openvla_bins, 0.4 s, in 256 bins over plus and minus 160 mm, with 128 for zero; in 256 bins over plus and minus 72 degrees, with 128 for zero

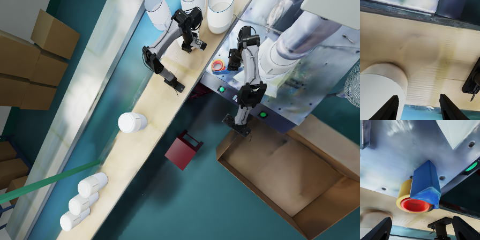R 334 -380 786, -4 -8 100, -10 99 8, 81. L 78 -489 798, 27 -2 96, -41 90 13, 57. Camera 969, -28 2 -96

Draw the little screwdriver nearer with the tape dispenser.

128 128 128 128 128 128 223 128 128 130 128 128 128 158
